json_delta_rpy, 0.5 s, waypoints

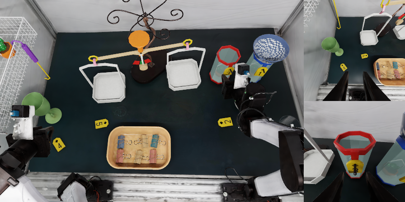R 435 -258 116, 94 15 -31, 15 -99 -1, 48. L 167 366 279, 71 -1 -71, -1 -100 0, 30. Camera 9 0 876, 39 7 -92, 2 -100 -7

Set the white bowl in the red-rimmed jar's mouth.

{"right": {"position": {"x": -31.4, "y": -5.1, "z": 7.8}, "rotation": {"roll": -0.5, "pitch": 0.6, "yaw": 0.0}, "grip": 0.55}, "left": {"position": {"x": 0.0, "y": 0.0, "z": 0.2}}}
